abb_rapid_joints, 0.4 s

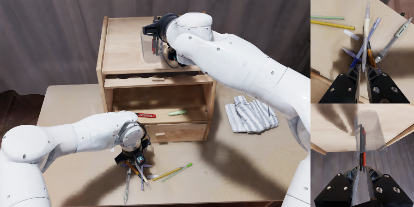R joints 27 -63 -13 -79 -43 -22 40, 660 -3 505, 85 27 -45, -24 96 12, 16. L joints 5 -62 29 -83 -3 -3 -59, 412 103 24, -6 -3 -100, -55 83 1, 8. Camera 9 -3 983, 58 2 -81, 0 -100 -3
T_ROB_R: MoveAbsJ [27.3,-63.4,-13.2,-79.1,-43.3,-21.7,39.9], vmax, fine, tool0;
T_ROB_R: g_MoveTo 15.8;
T_ROB_L: MoveAbsJ [4.6,-62.5,28.9,-82.7,-2.6,-3.1,-59.1], vmax, fine, tool0;
T_ROB_L: g_MoveTo 8.0;

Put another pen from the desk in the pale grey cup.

T_ROB_R: MoveAbsJ [30.6,-60.4,-11.1,-83.8,-36.1,-23.0,46.9], vmax, fine, tool0;
T_ROB_L: MoveAbsJ [-1.3,-59.2,27.7,-91.2,-2.4,0.7,-61.3], vmax, fine, tool0;
T_ROB_L: g_MoveTo 0.0;
